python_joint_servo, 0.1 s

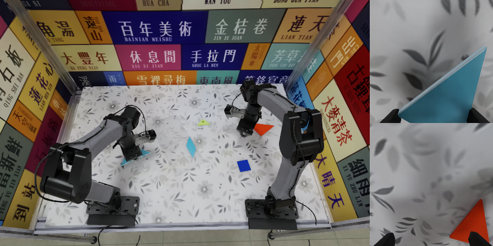R joints 12 111 82 -64 3 -50, 338 -244 61, -5 -6 -100, 88 -48 -1, 81. L joints -15 81 47 -53 1 48, 215 258 49, 2 -1 -100, -89 -46 -1, 68. Camera -141 35 906, 51 0 -86, 2 -100 1
right.servo_j([0.212, 1.931, 1.438, -1.125, 0.060, -0.866])
right.gripper.move(0.081)
left.servo_j([-0.256, 1.421, 0.817, -0.932, 0.018, 0.835])
left.gripper.move(0.068)

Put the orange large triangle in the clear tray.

right.servo_j([0.091, 1.893, 1.410, -1.084, 0.039, -1.170])
right.gripper.move(0.080)
left.servo_j([-0.353, 1.416, 0.875, -0.993, 0.046, 0.913])
left.gripper.move(0.063)
